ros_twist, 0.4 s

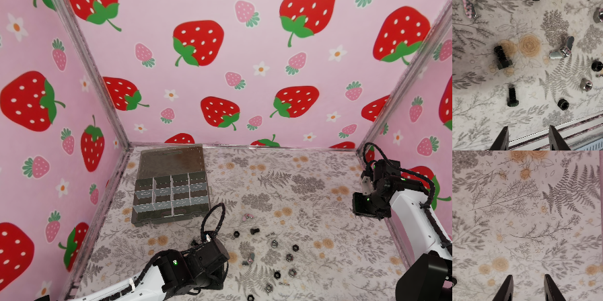R 344 -385 150, 25 -6 -97, -16 -99 2, 32. L 141 90 106, 22 -32 -92, -9 -95 31, 40. Camera -55 53 890, 67 2 -75, 3 -100 0

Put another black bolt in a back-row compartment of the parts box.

right_twist: {linear: {x: 0.000, y: 0.005, z: -0.001}, angular: {x: -0.01, y: 0.00, z: 0.00}}
right_gripper: {position: 0.031}
left_twist: {linear: {x: 0.000, y: 0.000, z: 0.000}, angular: {x: 0.00, y: 0.00, z: 0.00}}
left_gripper: {position: 0.039}
